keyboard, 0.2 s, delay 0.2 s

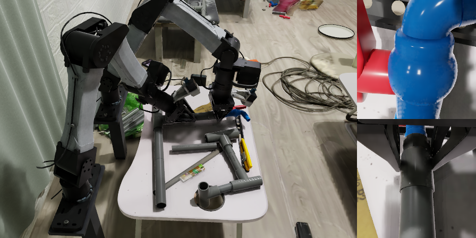R 47 626 773, 82 57 4, 6 -1 -100, 27. L 134 625 780, -4 100 5, 11 6 -99, 33. Camera 653, 0 64 77, 100 0 0

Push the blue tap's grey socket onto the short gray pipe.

R> a1 f5 w2 j3 x27 L> a1 f6 j2 x33
